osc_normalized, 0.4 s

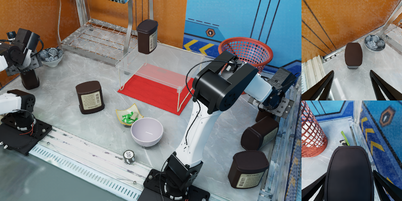R 438 -499 82, 69 -15 -70, -21 -98 1, 94. L 155 421 150, 45 66 -61, 83 -56 1, 82. Camera -437 -434 807, 66 32 -68, 44 -90 0

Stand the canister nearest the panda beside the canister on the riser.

[-0.001, 0.003, -0.002, 0.000, 0.000, 0.000, -0.99, 0.003, -0.006, 0.002, 0.002, -0.002, -0.004, -0.74]
